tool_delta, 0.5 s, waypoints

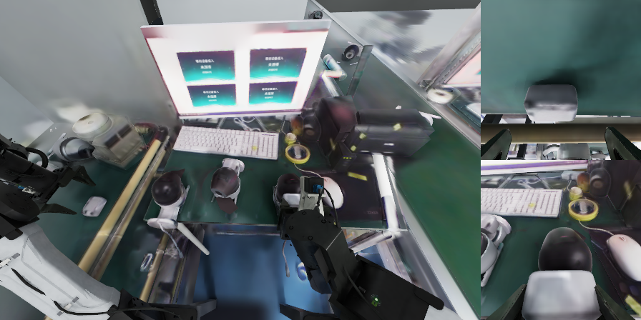R 128 408 177, 2 49 87, 100 3 -4, 62. L -496 459 226, 32 95 -2, 5 0 100, 92. Camera 521, -2 79 62, 100 3 0

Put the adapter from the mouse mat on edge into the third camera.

R481506505498496497459 L500500500500500500501
